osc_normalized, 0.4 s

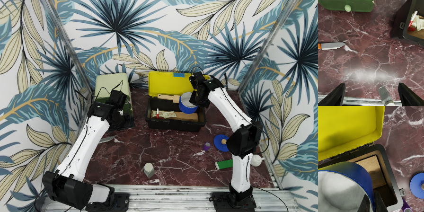R 454 -172 209, 38 -13 -91, -43 -90 -5, 5. L 291 228 241, 32 -7 -94, 17 -98 13, 78. Camera -102 68 904, 61 -2 -79, -1 -100 1

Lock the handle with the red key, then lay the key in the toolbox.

[-0.002, -0.002, -0.001, 0.005, 0.001, 0.002, 1.00, -0.004, 0.000, 0.001, 0.005, -0.008, -0.009, -0.75]
